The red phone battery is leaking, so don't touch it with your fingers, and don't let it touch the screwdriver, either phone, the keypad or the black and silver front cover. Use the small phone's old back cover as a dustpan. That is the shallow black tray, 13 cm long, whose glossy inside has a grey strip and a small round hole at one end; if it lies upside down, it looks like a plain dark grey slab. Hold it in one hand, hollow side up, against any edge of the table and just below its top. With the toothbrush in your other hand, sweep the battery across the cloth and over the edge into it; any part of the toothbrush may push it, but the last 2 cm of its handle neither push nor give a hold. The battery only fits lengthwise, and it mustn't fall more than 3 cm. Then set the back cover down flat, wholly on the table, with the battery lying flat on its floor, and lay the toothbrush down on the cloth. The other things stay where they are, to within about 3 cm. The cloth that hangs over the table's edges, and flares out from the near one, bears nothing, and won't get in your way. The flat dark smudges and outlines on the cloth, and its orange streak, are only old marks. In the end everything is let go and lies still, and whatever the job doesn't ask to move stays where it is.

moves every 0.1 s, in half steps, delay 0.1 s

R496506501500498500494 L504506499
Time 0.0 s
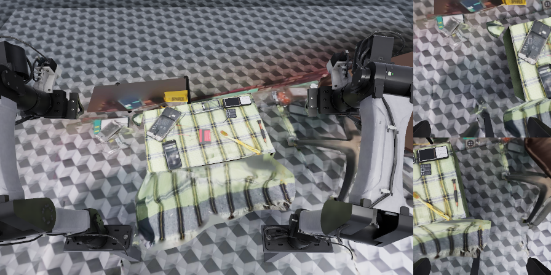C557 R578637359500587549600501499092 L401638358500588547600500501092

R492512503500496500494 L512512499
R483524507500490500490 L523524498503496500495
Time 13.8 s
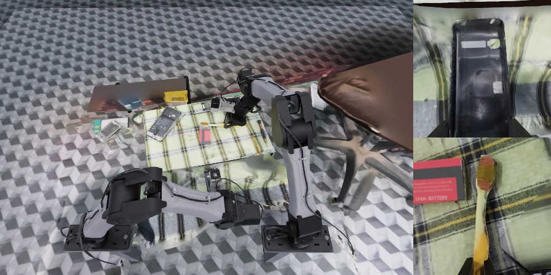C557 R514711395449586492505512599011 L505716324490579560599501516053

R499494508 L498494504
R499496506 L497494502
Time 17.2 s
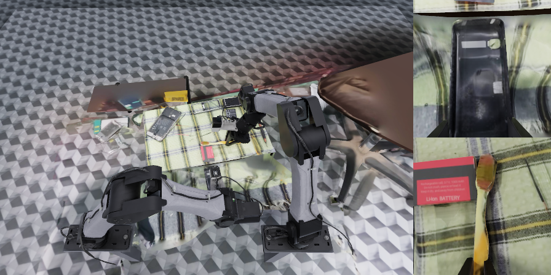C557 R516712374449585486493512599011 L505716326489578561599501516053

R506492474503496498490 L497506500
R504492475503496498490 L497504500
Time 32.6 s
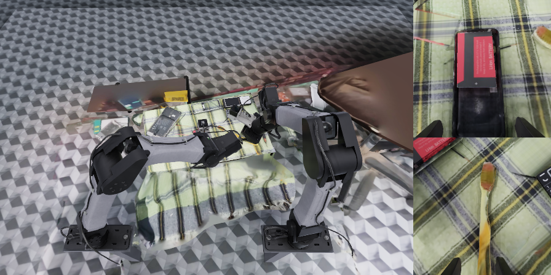C557 R530703380454585523548502588034 L495705366487579560598503517070

R522420482 L493404466
R516440481 L487426472
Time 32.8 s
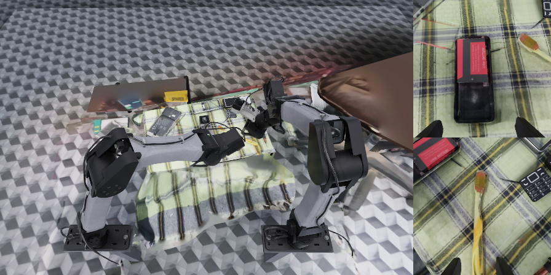C557 R532696381454585525548500588034 L497698363489579560599502516070

R507456485 L486448483
R501464492 L487458489503496498500
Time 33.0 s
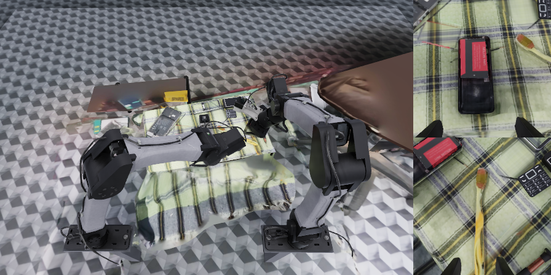C557 R533694379455586524548501588034 L496695362488579560599503516070

R500464497 L490460493504496495500
R498464501505496504500 L494460495505496494500
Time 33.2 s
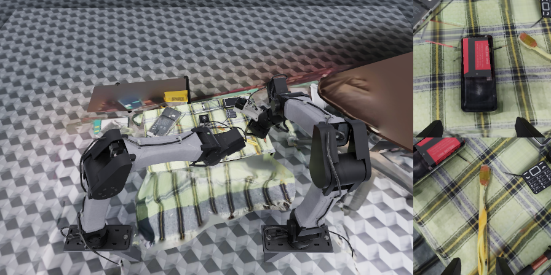C557 R534694378455586522548503588034 L496695361487580559599504516070

R498462504505498504500 L495460493505496494500
R499462506508498504500 L497460495505496494500
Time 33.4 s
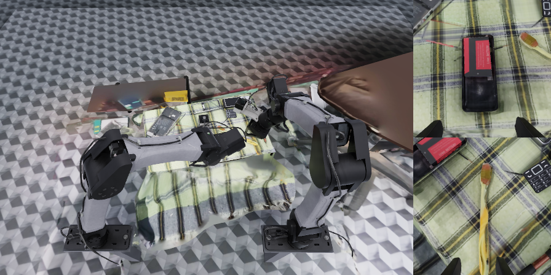C557 R534694378455587521548503588034 L495695361487580559599504516070

R499466506508498504500 L497464495505498494500
R497480502505498504500 L499474498505498497500
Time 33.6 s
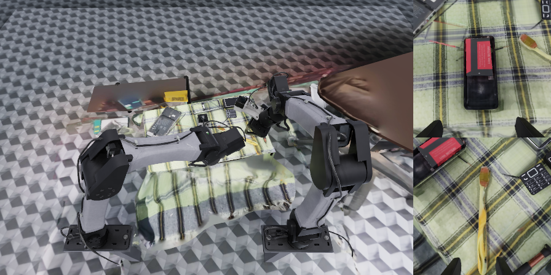C557 R534691379455586523548501588034 L495692361488580559598502517070

R496494501 L498488501
R496502498
